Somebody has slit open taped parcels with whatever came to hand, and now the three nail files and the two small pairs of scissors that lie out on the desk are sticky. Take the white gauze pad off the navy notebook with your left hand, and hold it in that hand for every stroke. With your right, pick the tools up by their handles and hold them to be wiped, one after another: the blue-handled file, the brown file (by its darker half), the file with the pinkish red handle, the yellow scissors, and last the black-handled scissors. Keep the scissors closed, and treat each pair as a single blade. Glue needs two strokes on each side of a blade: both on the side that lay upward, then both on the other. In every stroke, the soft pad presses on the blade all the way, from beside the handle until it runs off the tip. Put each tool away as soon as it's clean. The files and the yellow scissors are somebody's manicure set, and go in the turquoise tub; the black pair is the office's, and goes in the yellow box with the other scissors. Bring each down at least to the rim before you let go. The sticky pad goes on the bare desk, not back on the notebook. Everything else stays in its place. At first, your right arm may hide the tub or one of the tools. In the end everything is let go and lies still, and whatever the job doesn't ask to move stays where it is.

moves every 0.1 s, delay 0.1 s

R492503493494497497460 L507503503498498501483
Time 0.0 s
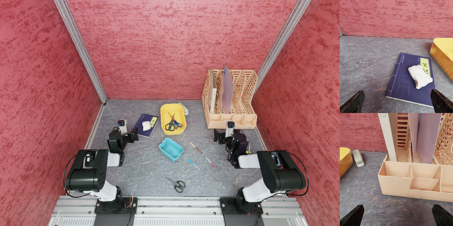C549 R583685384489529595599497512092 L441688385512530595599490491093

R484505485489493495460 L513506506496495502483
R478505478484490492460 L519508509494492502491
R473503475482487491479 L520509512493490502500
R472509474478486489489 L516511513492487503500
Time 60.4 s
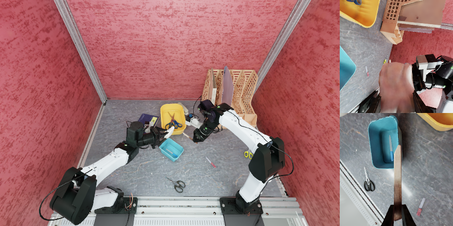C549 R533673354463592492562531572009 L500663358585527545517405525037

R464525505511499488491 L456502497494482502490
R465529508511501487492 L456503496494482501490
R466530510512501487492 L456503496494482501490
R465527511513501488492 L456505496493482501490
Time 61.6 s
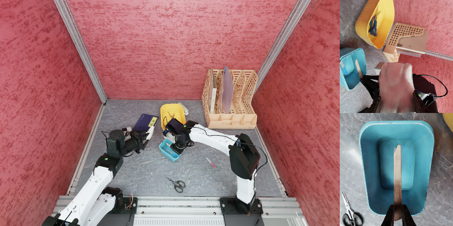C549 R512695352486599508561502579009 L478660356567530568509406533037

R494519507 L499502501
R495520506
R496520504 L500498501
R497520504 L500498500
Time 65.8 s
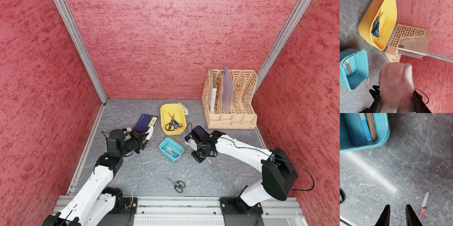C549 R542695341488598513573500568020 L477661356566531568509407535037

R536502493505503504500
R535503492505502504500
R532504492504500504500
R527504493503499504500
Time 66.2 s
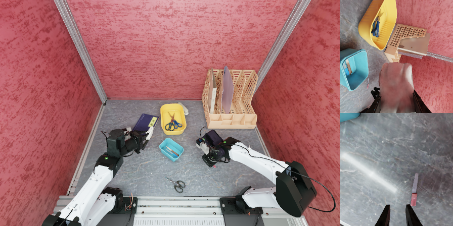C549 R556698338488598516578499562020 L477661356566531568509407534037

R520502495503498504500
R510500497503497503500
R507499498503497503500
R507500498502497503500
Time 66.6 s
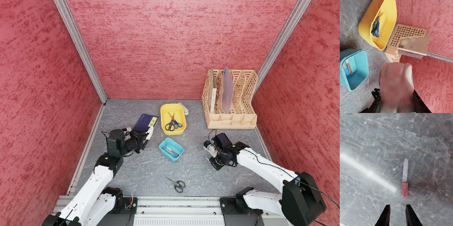C549 R563700335488598517579499561020 L477661356566531568509407534037

R509500497502498503500
R507500497502498503500
R505499497502497503500
R505499498502497503500
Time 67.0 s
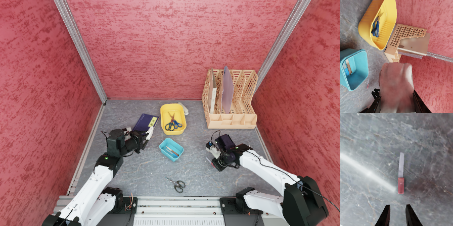C549 R567701334488598518580499560020 L477661356566531568509407534037

R505499498502497503500
R505499498502498503500
R502499499502497503500
R499498499502497503500
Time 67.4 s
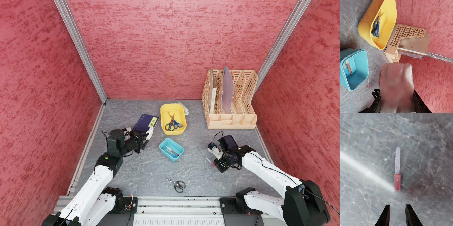C549 R570701333488598518580499560020 L477661356566531568509407534037

R497498500502497503500
R497497500502498503500
R497497501502498503500
R497497501502498503500
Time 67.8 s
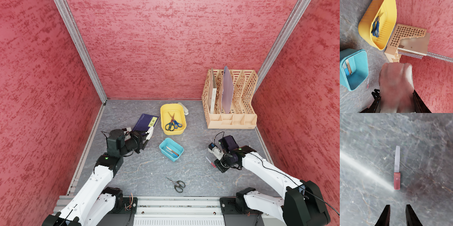C549 R570701333488598518579499561020 L477661356566531568509407534037

R497497501501499503500
R498498500
hold
hold
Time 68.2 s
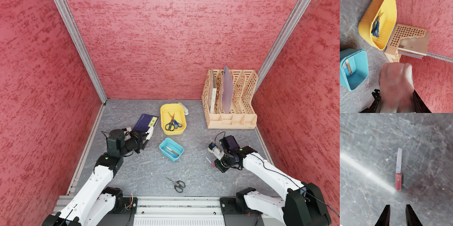C549 R569701333485597519579500562020 L477661356566531568509407534037

hold
hold
R499510502500501500512
R498517503500501500512
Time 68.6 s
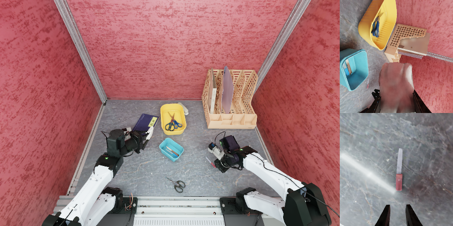C549 R569701333484597519579500562023 L477661356566531568509407534037

R498518503500501500507
R497518504
R496514506
R497514506501502500500
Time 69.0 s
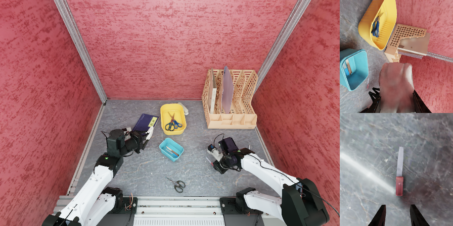C549 R569706334485597519579501562032 L477661356566531568509407534037

R497513505
R498508504
R498508503
R498509502
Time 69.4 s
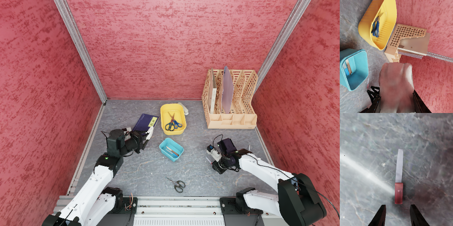C549 R568709335484597519579501561032 L477661356566531568509407534037

R499512500
R499511500
R499508500
R499504501
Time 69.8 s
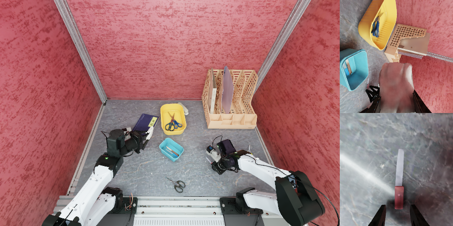C549 R568711335484597519579501561032 L477661356566531568509407534037

R500503501
R500503500
R500503499
R500503499
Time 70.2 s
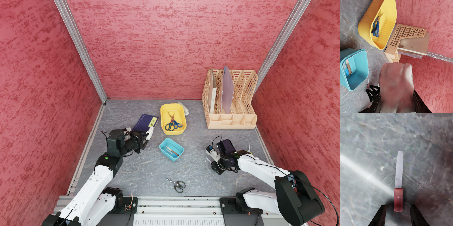C549 R568712335484597520579501561032 L477661356566531568509407534037

R501502499
R502501500
hold
hold
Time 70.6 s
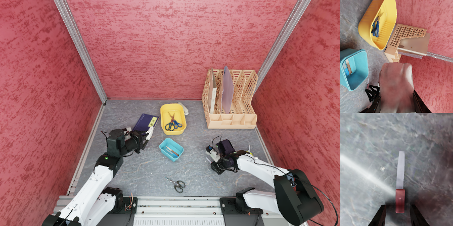C549 R568712335484597519580501560032 L477661356566531568509407534037

R501501499500500499468
R501501499500500499468
R500501499499500500488
R500501499499500500491
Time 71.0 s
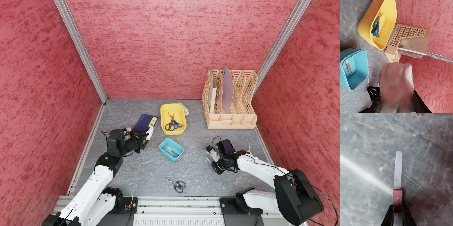C549 R568712335485597520580500560010 L477661356566531568509407534037

R500501499499500500491
R500501499499500500491
R500489499
R500477499498499501491
R497464501497498502491 L511499497500504500490
R493454505498497504491 L522498494500507500490
R486452509498496506491 L533496492500510500490
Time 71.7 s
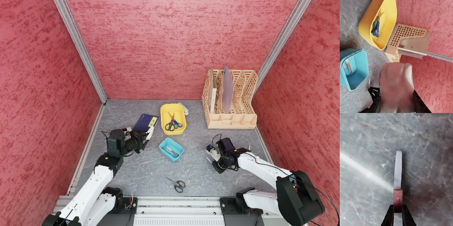C549 R568707335486597517580501560010 L478661356567532567510407535037

R483456507496495507491 L537494492500511499490
R478462508494494507491 L537493494501510499490
R475467509492493508491 L536493494500509499490
R472470510492493508491 L537493494500509499490
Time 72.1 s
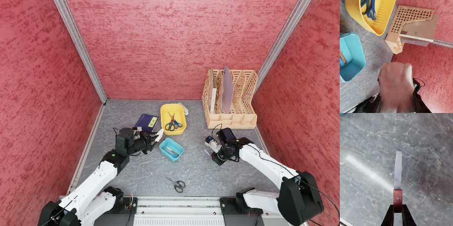C549 R563695341480597515578506562010 L491660352576532556515407533037

R469470511492493509491 L537493494500509498490
R467469512493493509491 L537493494500509498490
R467468513493493509491 L537494494500510498490
R468468512493493509491 L537493495500510499490
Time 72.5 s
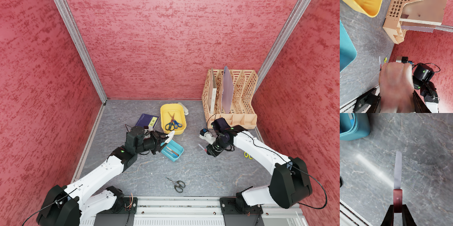C549 R554688347474596507574515565010 L504659349583532545520407530037

R469468511493493510491 L537492495500510498490
R478476505495494508491 L525494497500506499490
R480478502495494507491 L523497499500505499490
R482479501495495506491 L521500501499505499490
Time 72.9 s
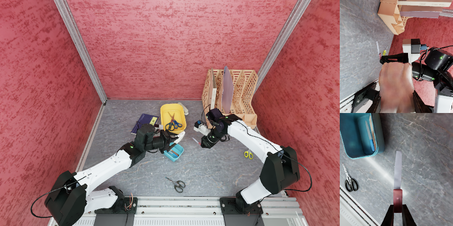C549 R547681352468595501571523567010 L515657348587532537522407528037

R480478504495495507491 L523501502499505499490
R483481504497495506491 L518502501499504499490
R486483501497495506491 L514501500500504499490
R488484499497496505491 L512500501500503499490
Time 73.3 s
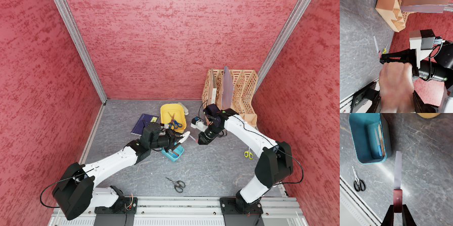C549 R542677355465594497568528568010 L521658349589532533524407527037

R488484500497496505491 L512500502500503499490
R488485501498496505491 L511501501500503499490
R488486501498496505491 L510502501500503499490
R489486500498496505491 L510502501499503499490
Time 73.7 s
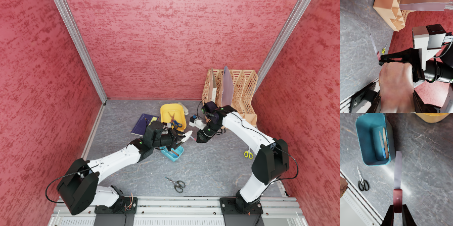C549 R540675356464593494567530568010 L524659350589532532524407527037

R489486500498496505491 L511502501499503499490
R491487499499497505491 L508501499500503499490
R493489498499497505491 L506500498
R494490497500497504491 L503500497
